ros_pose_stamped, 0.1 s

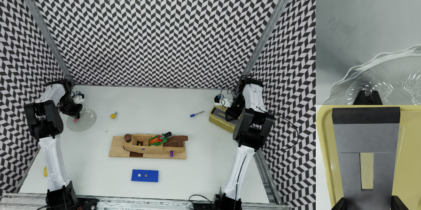R 449 -431 85, 4 8 -100, 84 -55 -1, 52. L 453 441 22, -1 0 -100, -15 -99 0, 10. Camera -110 -51 817, 65 2 -76, 4 -100 1
right_pose: {position: {x: 0.4493, y: -0.4313, z: 0.0849}, orientation: {x: -0.879, y: -0.475, z: -0.036, w: 0.025}}
right_gripper: {position: 0.0517}
left_pose: {position: {x: 0.4525, y: 0.4411, z: 0.0216}, orientation: {x: 0.997, y: -0.075, z: -0.005, w: 0.000}}
left_gripper: {position: 0.0099}

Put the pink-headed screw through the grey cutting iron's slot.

right_pose: {position: {x: 0.4497, y: -0.4323, z: 0.0833}, orientation: {x: -0.879, y: -0.475, z: -0.036, w: 0.025}}
right_gripper: {position: 0.0112}
left_pose: {position: {x: 0.4533, y: 0.4413, z: 0.0264}, orientation: {x: 0.997, y: -0.074, z: -0.005, w: 0.000}}
left_gripper: {position: 0.0000}
